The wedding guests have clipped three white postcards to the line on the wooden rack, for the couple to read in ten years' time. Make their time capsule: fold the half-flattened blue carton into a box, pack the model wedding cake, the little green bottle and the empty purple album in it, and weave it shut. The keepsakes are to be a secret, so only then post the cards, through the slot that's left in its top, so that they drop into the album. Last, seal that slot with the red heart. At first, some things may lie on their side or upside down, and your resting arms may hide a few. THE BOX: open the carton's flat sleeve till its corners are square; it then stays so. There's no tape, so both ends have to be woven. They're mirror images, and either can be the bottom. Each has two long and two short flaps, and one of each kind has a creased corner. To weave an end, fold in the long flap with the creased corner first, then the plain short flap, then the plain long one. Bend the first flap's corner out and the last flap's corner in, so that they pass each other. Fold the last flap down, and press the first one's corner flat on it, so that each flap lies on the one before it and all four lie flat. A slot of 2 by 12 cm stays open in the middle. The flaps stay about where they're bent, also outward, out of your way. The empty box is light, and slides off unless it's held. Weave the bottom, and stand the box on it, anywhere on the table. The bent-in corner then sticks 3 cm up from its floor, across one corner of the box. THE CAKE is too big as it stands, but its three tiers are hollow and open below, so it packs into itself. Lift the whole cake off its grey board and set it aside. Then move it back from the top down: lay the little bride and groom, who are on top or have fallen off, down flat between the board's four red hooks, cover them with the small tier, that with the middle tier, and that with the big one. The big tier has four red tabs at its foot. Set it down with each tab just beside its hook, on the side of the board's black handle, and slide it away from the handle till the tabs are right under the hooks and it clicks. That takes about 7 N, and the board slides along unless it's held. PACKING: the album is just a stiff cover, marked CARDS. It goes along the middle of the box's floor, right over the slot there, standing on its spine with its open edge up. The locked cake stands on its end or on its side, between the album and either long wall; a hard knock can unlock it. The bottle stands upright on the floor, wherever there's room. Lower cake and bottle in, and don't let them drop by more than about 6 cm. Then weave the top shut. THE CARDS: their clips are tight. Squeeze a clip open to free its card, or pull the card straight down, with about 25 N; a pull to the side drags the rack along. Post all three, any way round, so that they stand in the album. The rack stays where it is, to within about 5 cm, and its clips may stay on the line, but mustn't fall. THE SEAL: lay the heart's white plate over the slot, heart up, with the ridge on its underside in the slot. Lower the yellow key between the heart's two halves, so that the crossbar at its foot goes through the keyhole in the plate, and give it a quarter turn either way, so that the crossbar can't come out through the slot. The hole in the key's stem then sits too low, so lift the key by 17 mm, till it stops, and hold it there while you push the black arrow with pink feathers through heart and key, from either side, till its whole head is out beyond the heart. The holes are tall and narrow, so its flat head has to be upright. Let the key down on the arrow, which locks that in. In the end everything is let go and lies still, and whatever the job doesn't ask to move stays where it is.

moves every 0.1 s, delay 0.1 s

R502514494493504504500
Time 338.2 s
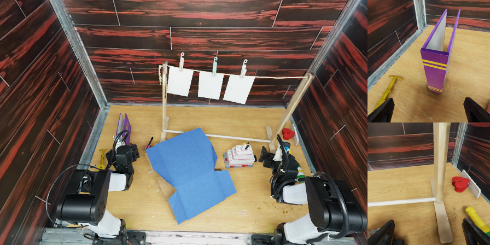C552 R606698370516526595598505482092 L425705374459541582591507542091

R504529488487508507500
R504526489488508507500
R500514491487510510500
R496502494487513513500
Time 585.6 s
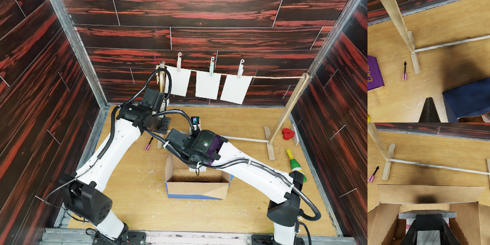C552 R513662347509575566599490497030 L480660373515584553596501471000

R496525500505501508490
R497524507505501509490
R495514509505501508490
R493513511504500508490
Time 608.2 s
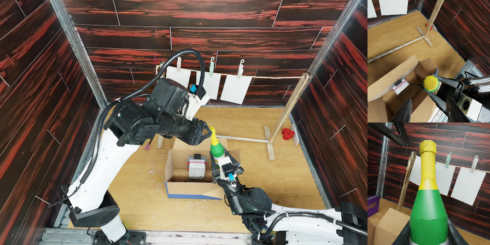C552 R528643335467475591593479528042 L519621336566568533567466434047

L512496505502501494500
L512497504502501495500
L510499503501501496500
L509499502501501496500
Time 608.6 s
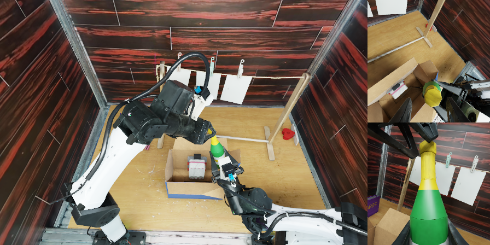C552 R528643335466475591593479529042 L522622338568566533567465434047

L509500503501501496500
L508500502501501497500
L507498501501501497500
L506497501501500497500
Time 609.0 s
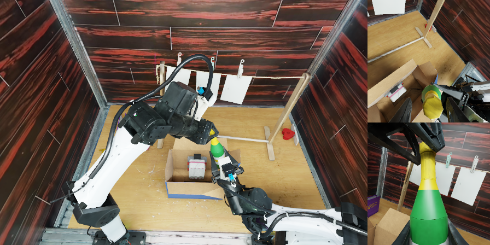C552 R528643335466475591593479529042 L524623338568565533566465434047

L505498501
L504499501
L502499501500500498492
L502500502500500498492
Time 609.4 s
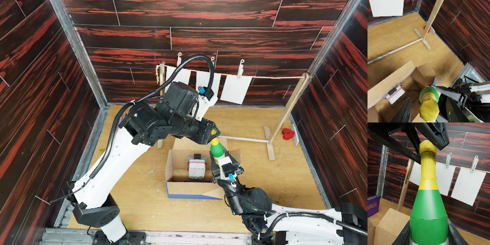C552 R528643335466474591593479529042 L525622338569564533566464434044

L502500502500500499484
L501498501501500499484
L500496500501500498484
L500497500501500499484
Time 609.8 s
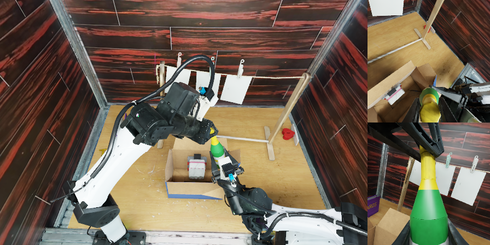C552 R528643335466475591593479529042 L526623339569564533566464434022

L499498499500500499486
L499497499500500499492
L499497499501500499492
L499497499500500499492
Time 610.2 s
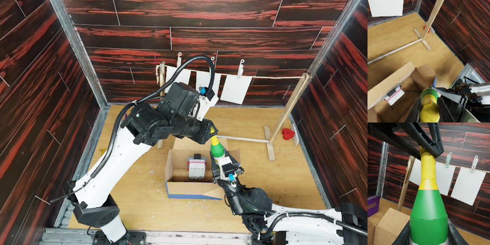C552 R528643335466475591593479529042 L526623339569564533566464434022

L499497499
L499498499
L500498499
L500498499
L500498499
L500498499
L500498499
L500498499
L500498499
L499498499
L500498499
L500498499
L500498499
L499498499
L500498499
L500498499
hold
hold
L500498499
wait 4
R500500501500501501524
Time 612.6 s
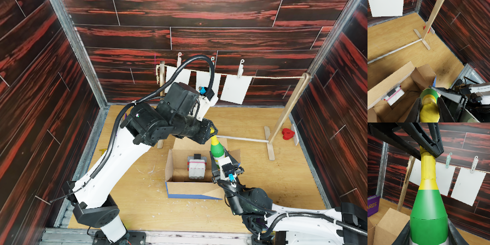C552 R528643335466474591593478529042 L526623339569564533566463434022

R500500501500501501524
R499502501500501500516
R498505502
R498506502499501497500 L499501502
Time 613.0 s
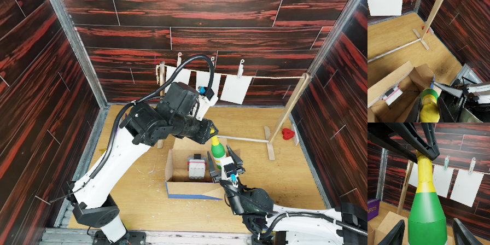C552 R528641335467472590594481528065 L526622338570564532565462435022

R498505501 L499501502
R499503501 L499501502
R499503501
R500503501
R500503501
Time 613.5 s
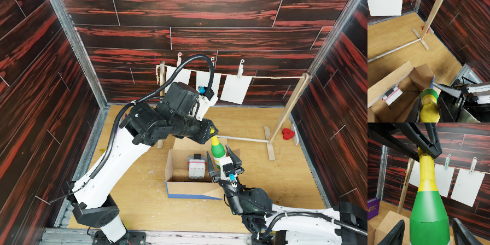C552 R528642335467473590594480528065 L526622338570563532565462434022

R500503501
R508502493500503500500
R517501486500506502500
R518504476500504501500 L500504502503503504490
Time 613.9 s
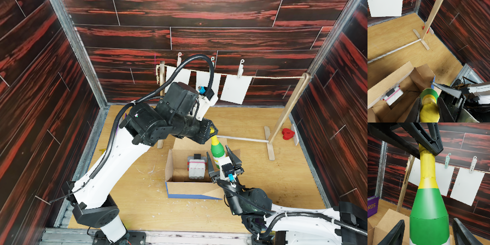C552 R528643334468474591594478527065 L526622338570564533565463434022

R519507470500502500500 L500507503505506507490
R513503475500500498500 L503510507508509511490
R506499482499499497500 L508514512511511514490
R504489492499500496500 L515522518512513516490
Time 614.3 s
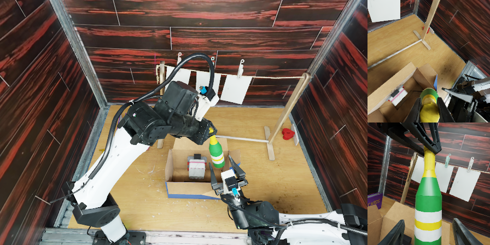C552 R530643325466475591593477528065 L526621339569564534562472426022

R501483496499500495500 L520529520512514518490
R504474499500500500500 L524533520512514518490
R505472499501500503500 L526531517512513517490
R505483499501500503500 L520526511509511513490
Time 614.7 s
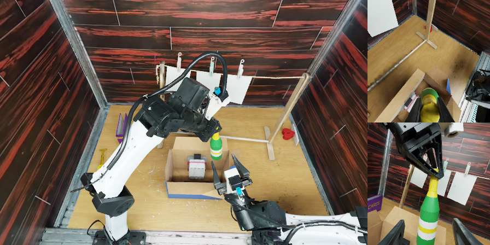C552 R531635324467474591593478528065 L532627345564569535554492417022

R503492499 L519521509507508508490
R502497499 L517517509505505503490
R502498499 L520516509504503501490
R502498499 L518512507503502500490
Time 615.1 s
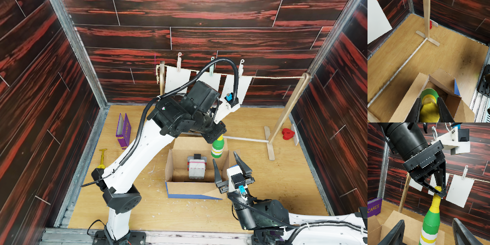C552 R531634324467474591594478528065 L536633347562571534549499413022

R502497499 L511505504502501499490
R502497499 L506506503501501500490
R502497499 L503511501499500502490
R501498499 L500511499
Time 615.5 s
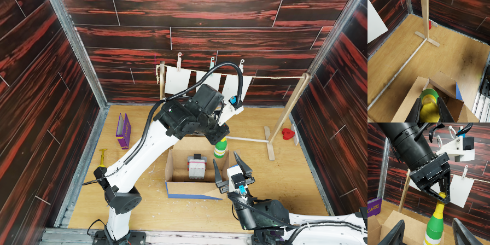C552 R532634324467474591594479528065 L538635347562571534548500412022

L499508498498500502490
L498507497
L499502497
L499502497
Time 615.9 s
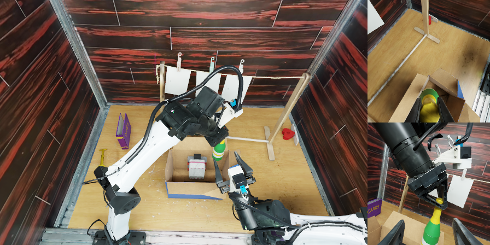C552 R532633324467474591594479528065 L537638347560573533548500412022

hold
hold
hold
hold
hold
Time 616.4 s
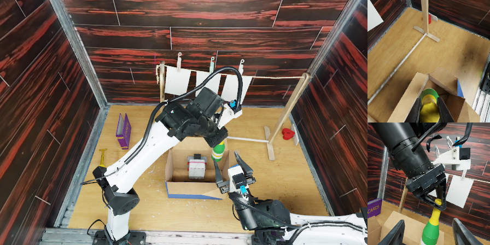C552 R532633324467474591594479528065 L537638347560573533548500412022

hold
hold
hold
hold
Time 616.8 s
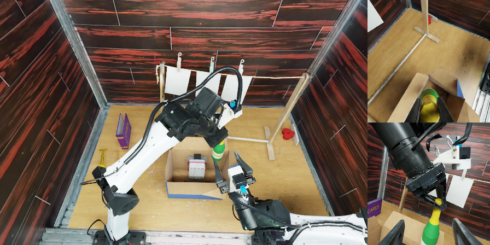C552 R532633324467474591594479528065 L537638346560573533548500412022

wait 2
L504509500499498500490
L508517499498497500490
L509529500498497500490
L508534502499497499490
L505537505501497498490
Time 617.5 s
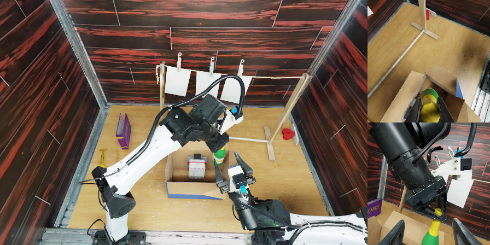C552 R532633324467474591594479528065 L539648344558576530548498412022

L504535507502497497490
L506518507504497495490
L507517508504498495490
L507521507504498495490
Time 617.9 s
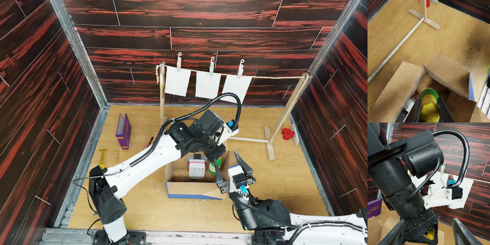C552 R532633324467473591594479528065 L538660344557576531549498413022

L505517506503498496490
L504523506502498497490
L505524507502498497490
L505532510502499498490
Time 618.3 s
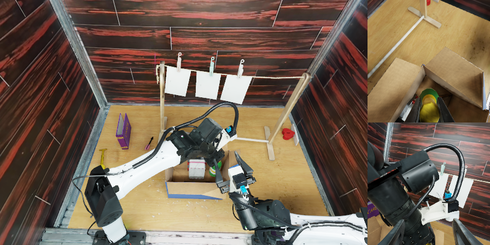C552 R532633324467473591594479528065 L539670344558575532549499413022

L504534513500499499490
L504522514
L506521513
L506527512
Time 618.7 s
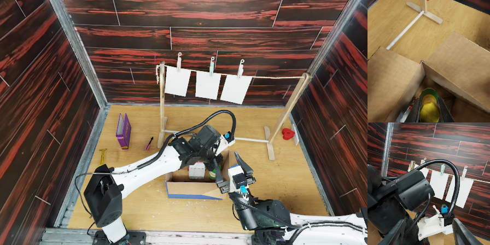C552 R532633324467473591594479528065 L539676345559574533550499413022

L504528510
L503530507
L503528507
L502523506
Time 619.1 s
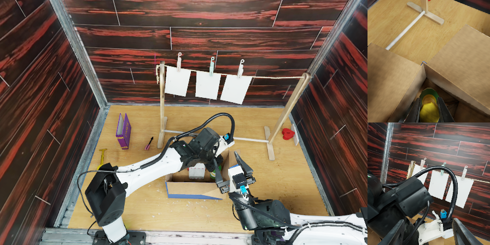C552 R532633324467473591594479528065 L540681346560573533550499413022

L502524506
L501524506
L501525506
L500523505498500503490
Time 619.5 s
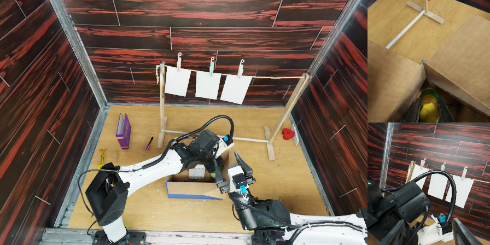C552 R532633324467473591594479528065 L540683346560572533550499413022

L500520505498500503490
L500517505498500502490
L500516505498500502490
L501512502499500502490
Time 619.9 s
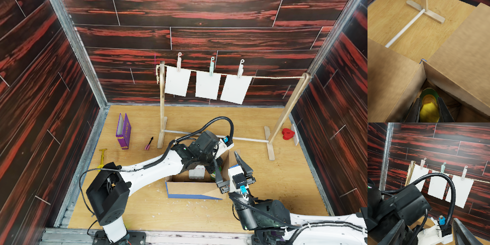C552 R532633324467473591594479528065 L540685347561572534550499413022

L502506499500500502490
L501505498500501502516
L500505499500500502516
L499505500500500502512
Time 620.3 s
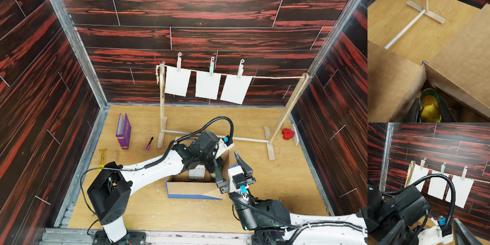C552 R532633324467473591594479528065 L541684347561571534550499413036

L498507498499500503500
L497508498499500504500
L496509498499500504500
L496509498499500504500
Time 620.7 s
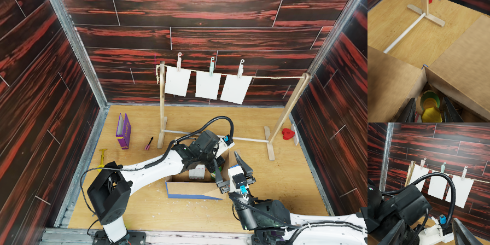C552 R532633324467473591594479528065 L541684348562570535549499413037

L497508497498500504500
L497508497498500503500
L498506498
L500504499
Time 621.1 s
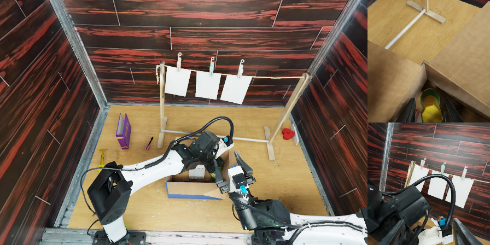C552 R532633324467473591594479528065 L540685347560572534549499413037

L500502499
hold
hold
hold
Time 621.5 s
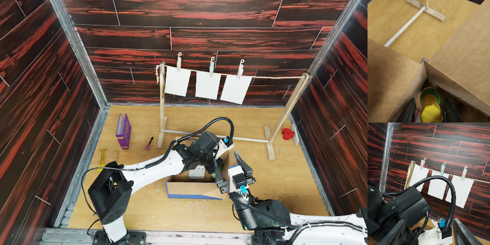C552 R532633324467473591594479528065 L540686347560573533549499413037

L492496494498500502500
L483494489496500504500
L472485485494498504500
L464473483494496503500
L458464483493494503500
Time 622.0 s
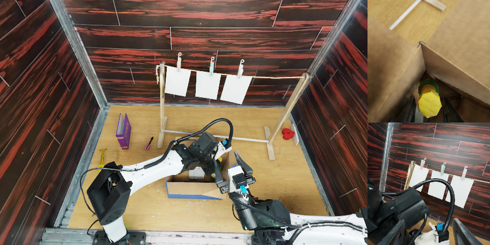C552 R532633324467473591594479528065 L535686343555578530550498413037

L454465485491492503500
L463476489491492503500
L463478490489491504500
L461477490488490505500
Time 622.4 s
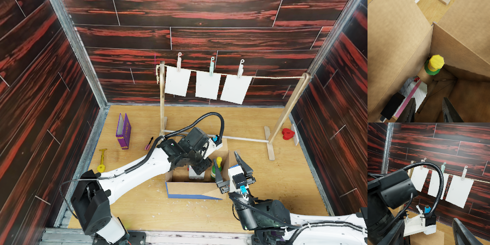C552 R532633324467473591594479528065 L524679340549583528555496417037

L458473491487489505500
L451463496487485505500
L445457499486482506500
L443456506487479506509
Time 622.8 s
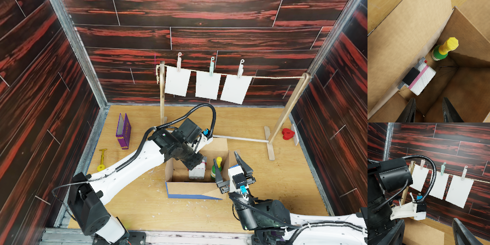C552 R532633324467473591594479528065 L512670343539588525566492425037

L444462509487478507509
L450481512487480506510
L455495515489482505506
L460500515491484504500
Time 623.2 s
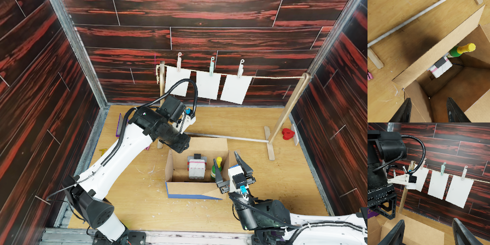C552 R532633324467473591594479528065 L498659350531591527580490440050

L463501518495487501500
L465502521499488499500
L464506524501489499500
L477505516501493499500
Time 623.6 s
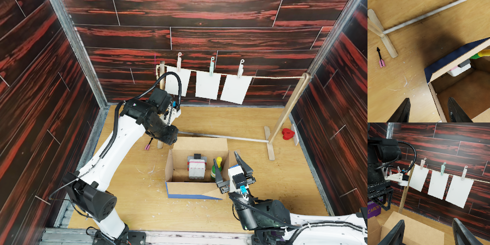C552 R532633324467473591594479528065 L486660358525593528588490453050

L478509513502495498505
L475513513502495499505
L467519514502493499500
L472508512504494498500
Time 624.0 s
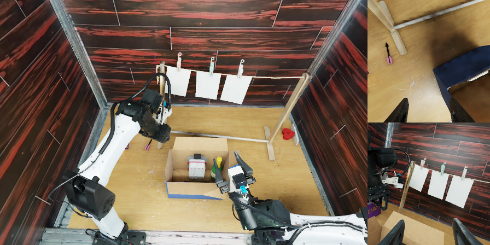C552 R532633324467473591594479528065 L477668363521594527591491460055

L474505511505495498500
L473504510506495498500
L467509510505494499500
L472506508504494499500
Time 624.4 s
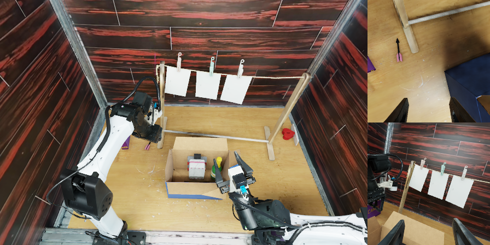C552 R532633324467473591594479528065 L468674366518594529594492467055

L472505508503494500500
L469506508503493500500
L462511508501491501500
L468509506500492501500
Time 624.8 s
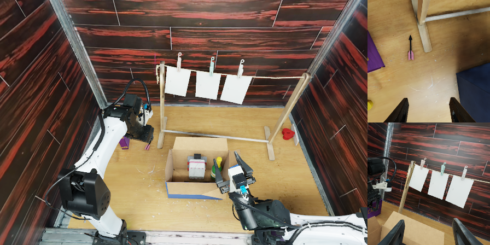C552 R532633324467473591594479528065 L458678369515594530596493474055

L468507508500492502500
L465509510498491502500
L458513511496488503500
L466509509497490503500
